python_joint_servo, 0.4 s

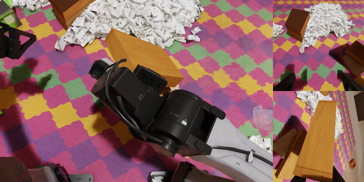R joints 57 65 74 -62 45 -19, 238 -40 308, 82 -3 -58, 50 -47 73, 40. L joints 31 84 93 -64 46 39, 349 263 329, 70 -41 -58, -44 -89 9, 83. Camera 0 8 716, 44 -9 -90, -3 -100 8
right.servo_j([0.990, 1.134, 1.298, -1.090, 0.787, -0.334])
right.gripper.move(0.040)
left.servo_j([0.534, 1.458, 1.626, -1.118, 0.806, 0.688])
left.gripper.move(0.083)

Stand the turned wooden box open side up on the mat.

right.servo_j([0.741, 1.319, 1.675, -1.180, 0.305, -0.375])
right.gripper.move(0.000)
left.gripper.move(0.082)
